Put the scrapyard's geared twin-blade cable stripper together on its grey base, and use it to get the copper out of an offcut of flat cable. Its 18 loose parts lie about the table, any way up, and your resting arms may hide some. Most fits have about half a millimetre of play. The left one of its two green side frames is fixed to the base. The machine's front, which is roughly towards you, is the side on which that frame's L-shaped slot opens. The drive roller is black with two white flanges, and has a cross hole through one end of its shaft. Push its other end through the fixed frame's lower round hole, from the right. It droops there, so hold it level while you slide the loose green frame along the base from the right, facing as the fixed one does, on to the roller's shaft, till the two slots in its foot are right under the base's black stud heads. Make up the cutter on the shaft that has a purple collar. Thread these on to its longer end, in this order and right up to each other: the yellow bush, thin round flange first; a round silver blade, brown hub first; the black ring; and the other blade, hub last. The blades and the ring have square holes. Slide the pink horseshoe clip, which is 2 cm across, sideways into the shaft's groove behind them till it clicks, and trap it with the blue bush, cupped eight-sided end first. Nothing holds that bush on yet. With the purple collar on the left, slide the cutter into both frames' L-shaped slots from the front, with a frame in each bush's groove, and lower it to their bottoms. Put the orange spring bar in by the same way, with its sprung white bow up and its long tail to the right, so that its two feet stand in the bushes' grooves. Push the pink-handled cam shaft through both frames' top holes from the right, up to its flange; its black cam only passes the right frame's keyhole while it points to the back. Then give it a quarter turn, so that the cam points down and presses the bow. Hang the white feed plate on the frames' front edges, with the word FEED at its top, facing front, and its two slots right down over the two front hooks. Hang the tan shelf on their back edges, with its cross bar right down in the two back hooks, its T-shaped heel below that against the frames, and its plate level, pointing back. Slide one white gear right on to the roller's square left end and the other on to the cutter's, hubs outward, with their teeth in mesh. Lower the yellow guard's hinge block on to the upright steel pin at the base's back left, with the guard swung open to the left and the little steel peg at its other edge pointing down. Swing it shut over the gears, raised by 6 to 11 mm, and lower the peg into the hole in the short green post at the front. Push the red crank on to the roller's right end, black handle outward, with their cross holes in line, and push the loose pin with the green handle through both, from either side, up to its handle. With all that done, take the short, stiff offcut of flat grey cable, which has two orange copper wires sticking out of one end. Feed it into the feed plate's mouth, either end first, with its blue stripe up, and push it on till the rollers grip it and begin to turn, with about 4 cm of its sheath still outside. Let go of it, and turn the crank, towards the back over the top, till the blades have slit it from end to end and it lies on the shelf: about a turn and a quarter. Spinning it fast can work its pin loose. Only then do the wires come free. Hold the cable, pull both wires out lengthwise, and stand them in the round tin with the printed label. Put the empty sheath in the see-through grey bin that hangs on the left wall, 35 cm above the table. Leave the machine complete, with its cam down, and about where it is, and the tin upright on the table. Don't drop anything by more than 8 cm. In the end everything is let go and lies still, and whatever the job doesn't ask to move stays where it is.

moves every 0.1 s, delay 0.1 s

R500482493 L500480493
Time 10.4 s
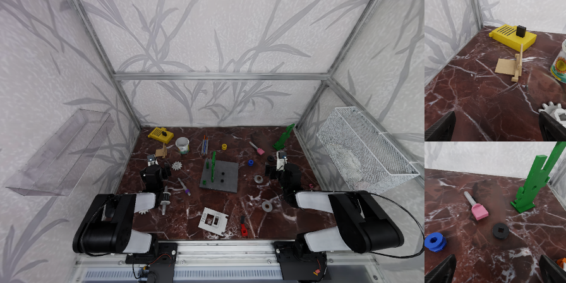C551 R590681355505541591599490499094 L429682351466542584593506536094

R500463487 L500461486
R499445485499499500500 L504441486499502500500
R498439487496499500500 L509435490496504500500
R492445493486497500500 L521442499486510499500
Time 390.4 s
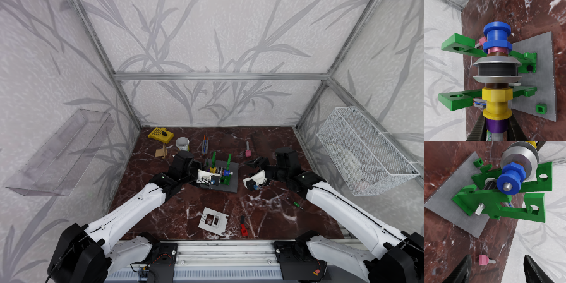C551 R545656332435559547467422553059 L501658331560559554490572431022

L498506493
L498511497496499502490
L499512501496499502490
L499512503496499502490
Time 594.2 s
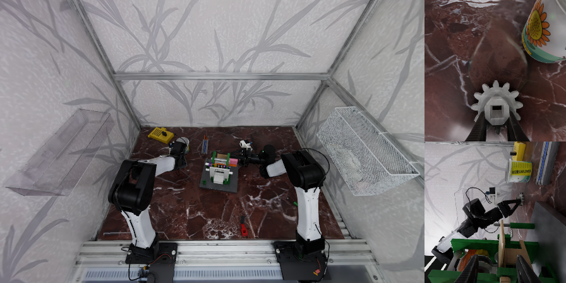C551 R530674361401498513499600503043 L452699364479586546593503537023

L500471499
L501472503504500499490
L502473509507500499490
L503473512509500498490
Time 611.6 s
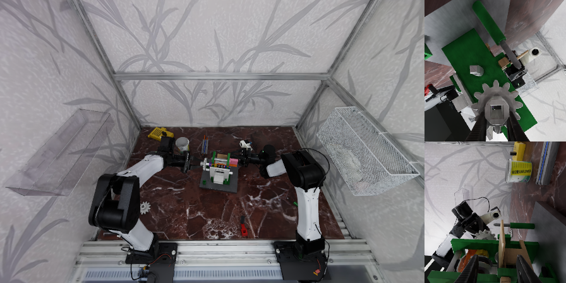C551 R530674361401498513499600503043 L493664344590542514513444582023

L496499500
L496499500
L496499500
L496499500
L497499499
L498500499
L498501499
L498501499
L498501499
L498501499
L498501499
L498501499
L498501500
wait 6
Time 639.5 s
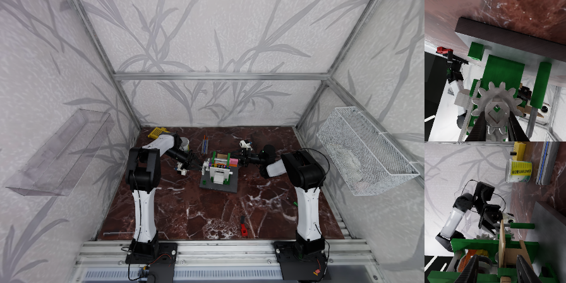C551 R530674361401498513499600503043 L491678346584547474514527595023

L502498501
L502498500
L502498500
L502498500
L502498500
L502498500
L502499500
L502499501
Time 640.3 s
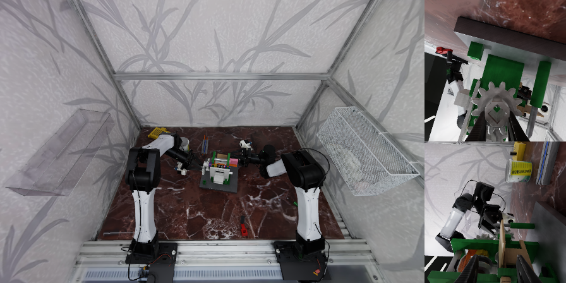C551 R530674361401498513499600503043 L492678346584547475514525596023

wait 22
L501502499
L502502499
L503503498
L504503497
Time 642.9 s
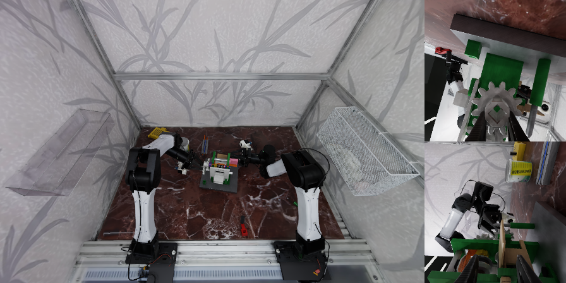C551 R530674361401498513499600503044 L492678347584548475515524596023

L504503497
L503502496
L503502495
L505502495
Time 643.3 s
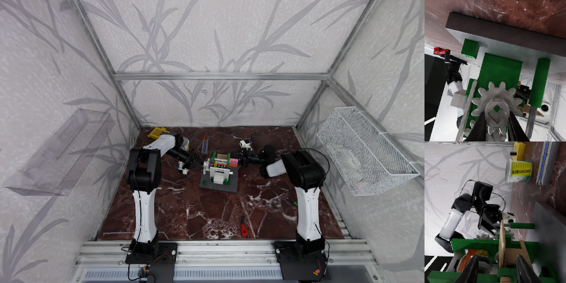C551 R530674361401498513499600503044 L493678347584548476514524596023

L506501494
L507500494
L507500494
L506499494
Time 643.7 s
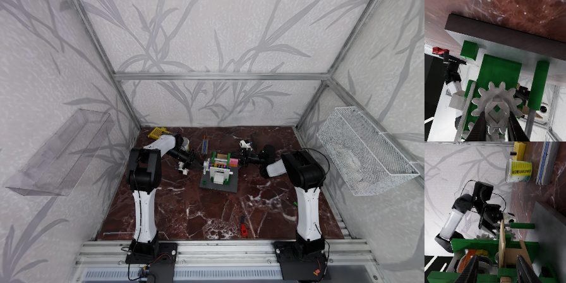C551 R530674361401498513499600503044 L493679347584548476513525596023

L506498494
L506498494
L506498494
L506499494
L506498494
L506499494
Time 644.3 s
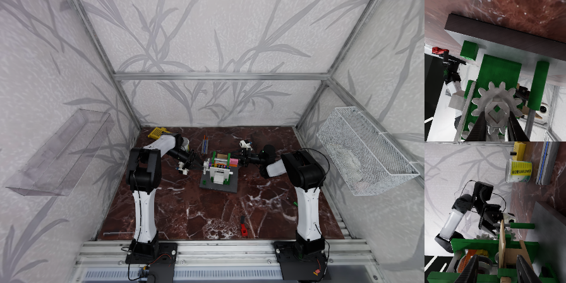C551 R530674361401498513499600503044 L493679347584548476513525596023

L506499494
L506499494
L506499494
L506498494
L506499494
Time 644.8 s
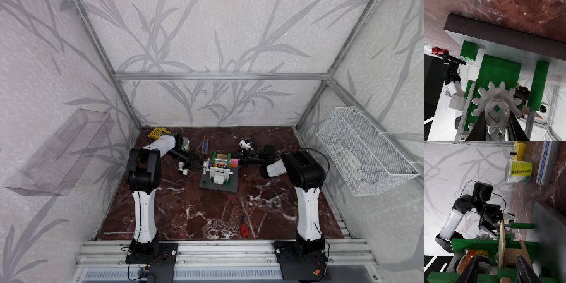C551 R530674361401498513499600503044 L493679347584548477513524596023

L506499494
L506499494
L506499494
L506499494
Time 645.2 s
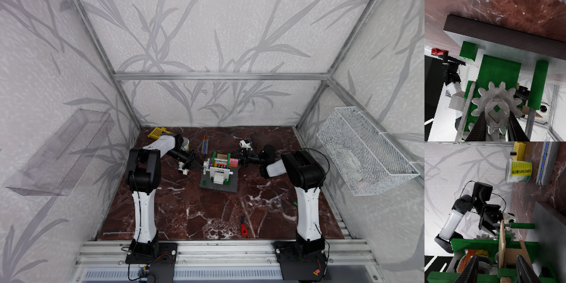C551 R530674361401498513499600503044 L493679347584549477513523596023

L503498495
L500498495
L500498495
L497498496498502499490
L494498496498502499490
L494498496497502499490
L495499497497501499490
L493501501
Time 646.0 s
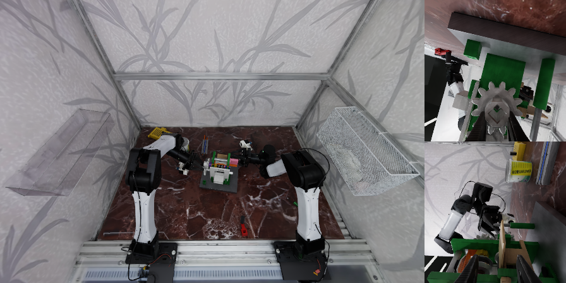C551 R530674361401498513499600503044 L494678346584548475515523596023

L494501500497499500490
L495501500497499500490
L496501500497499500490
L497501500497499500490
L497501500497499500490
L497501500497499500490
L496501500496499499490
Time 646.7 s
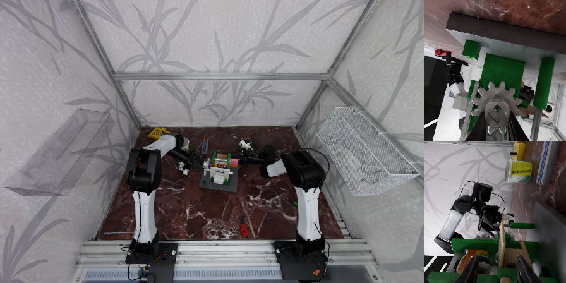C551 R530674361401498513499600503044 L494678346584548475516522596023

L496500500496499499490
L496500500497499499490
L496500500497499499490
L496500500497499499490
L496500500497499499490
L496500500496499499490
L496500500497499499490
L496500500496499500490
L496500500496499499490
L496500500497499499490
L496500500497499499490
L496500500497499499490
L496500500497499499490
L496500500497499500490
L496500500497499500490
L496500500497498499490
L496500500497499499490
L496500500497499499490
L496500500497499499490
L496500500497498500490
L496500500497498500490
L496500500497499499490
L496500500497499499490
L496500500497499499490
L496500500497498500490
L496500500497498500490
L496500500497498500490
L496500500497499499490
L496500500497499499490
L496500500497498500490
L496500500497498500490
L496500500497498500490
L496500500497498500490
L496500500497498499490
L496500500497498499490
L496500500497498500490
L497500500497499500490
L496500500497498500490
L496500500497498500490
L496500500497498500490
L496500500497498500490
L496500500497498499490
L497500499497499499490
L498500499497499500490
L499500499497499500490
L499500499497499499490
L498500499497499499490
L498500499497499499490
L499500499497499500490
L499500499497499499490
hold
L499500499
L499500499
L499500499
L499500499
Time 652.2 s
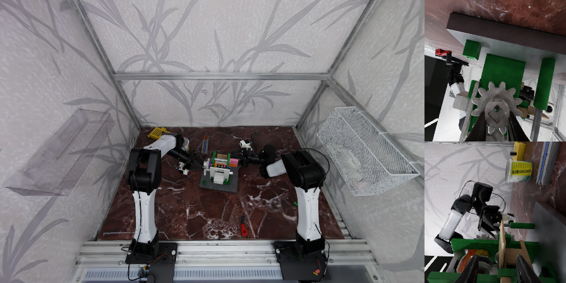C551 R530674361401498513499600503044 L494678346584548475516523596023

hold
hold
hold
hold
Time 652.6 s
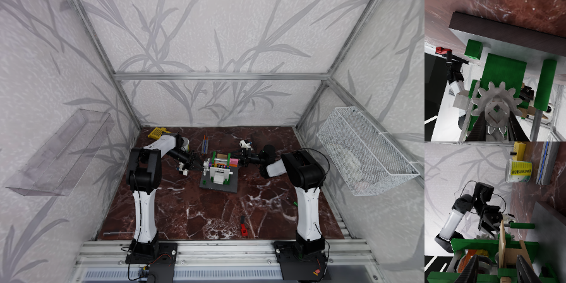C551 R530674361401498513499600503044 L493678346585547474515525596023

hold
L501500500
L503500500
L504500500500499500490
L505500500
L504500501
L504500501
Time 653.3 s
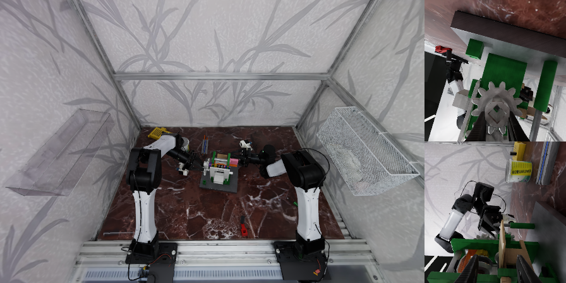C551 R530674361401498513499600503044 L493678346585547474514527595023

L504500501
L504500501
L504500501503500499490
L504500501503500499490
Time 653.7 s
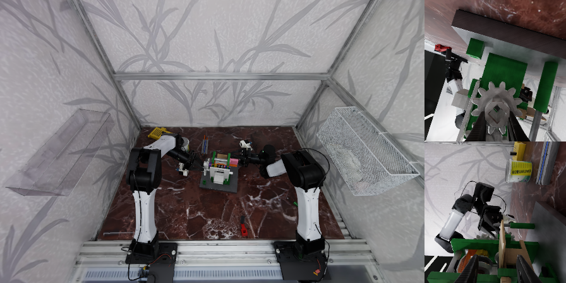C551 R530674361401498513499600503044 L494678346585546475513528595023

L503500501503501500490
L502499501504501500490
L500500501503501501490
L499500501507501500490
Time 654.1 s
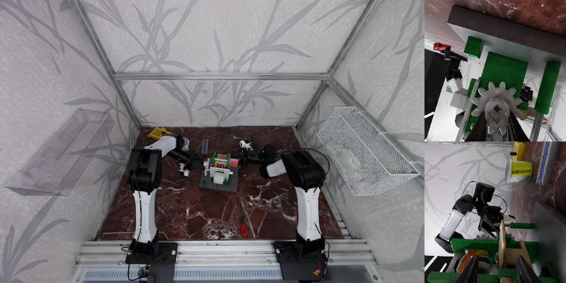C551 R530674361401498513499600503044 L495678346586545475513528595023

L499500501510501500490
L499500501514501500490
L498499501517501501490
L497499501517501502490
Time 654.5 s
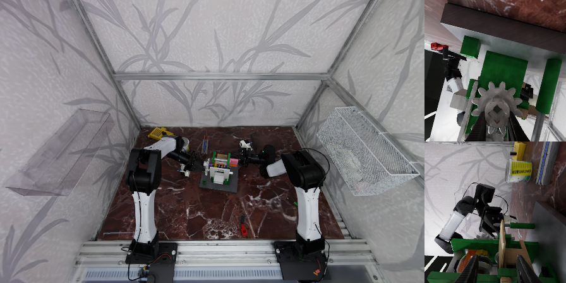C551 R530674361401498513499600503044 L495678345588544479514519597023

L497500501517501502490
L497500501516500502490
L497500501517500502490
L497500501512500502490
